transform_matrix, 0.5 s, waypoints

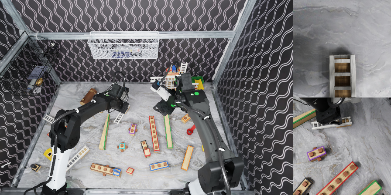R 360 -159 280, 41 56 -72, 81 -58 2, 70. L 493 52 57, 44 -20 -87, -42 -91 0, 46. Camera -101 -108 914, 62 1 -79, 1 -100 -1
right matrix: 0.406 0.815 0.414 0.360 0.593 -0.580 0.558 -0.159 0.695 0.019 -0.719 0.280; gripper: 0.070
left matrix: 0.792 -0.423 0.440 0.493 -0.371 -0.906 -0.203 0.052 0.485 -0.002 -0.875 0.057; gripper: 0.046

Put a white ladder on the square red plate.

right matrix: 0.405 0.815 0.415 0.360 0.593 -0.579 0.559 -0.159 0.696 0.020 -0.718 0.281
left matrix: 0.790 -0.415 0.451 0.512 -0.361 -0.910 -0.204 0.045 0.495 -0.002 -0.869 0.027; gripper: 0.045
